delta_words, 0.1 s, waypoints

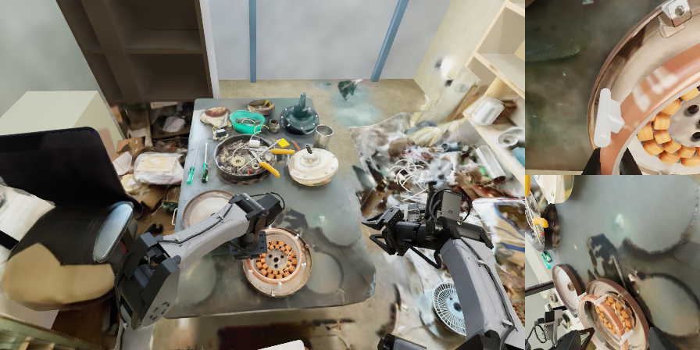R 312 638 354, -48 72 51, 48 70 -53, 51. L -30 747 320, -2 100 -2, 99 2 11, 13. Camera 825, 1 76 65, 100 -2 0

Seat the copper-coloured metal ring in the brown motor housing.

R up 1 tipaway 0 L right 3 down 10 near 3 tipaway 0 close 13
